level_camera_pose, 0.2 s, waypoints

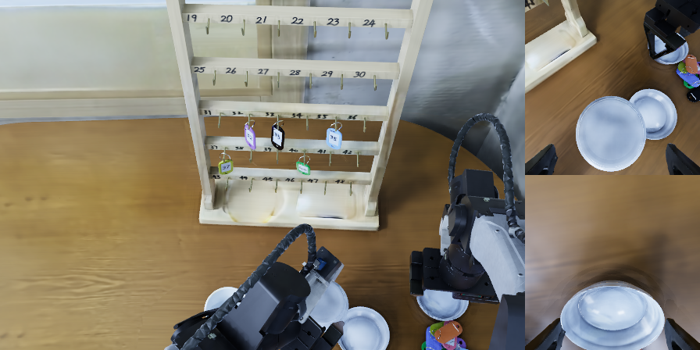R 270 919 334, 0 100 -2, 99 0 -13, 85. L 57 835 288, 51 70 50, 70 -1 -71, 93. Camera 947, -1 86 51, 100 2 0
R568730333500600498599500487085 L514709322551570550570499429093

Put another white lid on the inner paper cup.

R568730333500600498599500487075 L510709321548578540578484439093
